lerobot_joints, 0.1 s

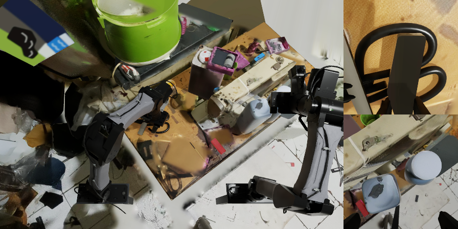R joints -13 75 100 -84 -5 -11, 277 -355 313, 51 0 -86, -1 -100 0, 92. L joints -35 114 84 -61 5 -11, 295 94 35, -6 -5 -100, -40 -91 7, 27. Camera -74 31 1054, 38 -1 -93, 0 -100 1
{"right_j1.pos": -12.8, "right_j2.pos": 75.4, "right_j3.pos": 100.0, "right_j4.pos": -83.6, "right_j5.pos": -5.4, "right_j6.pos": -10.6, "right_grip.pos": 100, "left_j1.pos": -34.7, "left_j2.pos": 114.4, "left_j3.pos": 84.5, "left_j4.pos": -60.8, "left_j5.pos": 4.9, "left_j6.pos": -11.0, "left_grip.pos": 29}

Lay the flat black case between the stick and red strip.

{"right_j1.pos": -12.8, "right_j2.pos": 75.4, "right_j3.pos": 100.0, "right_j4.pos": -83.6, "right_j5.pos": -5.4, "right_j6.pos": -10.6, "right_grip.pos": 100, "left_j1.pos": -41.2, "left_j2.pos": 113.1, "left_j3.pos": 93.5, "left_j4.pos": -70.9, "left_j5.pos": 4.1, "left_j6.pos": -29.8, "left_grip.pos": 0}
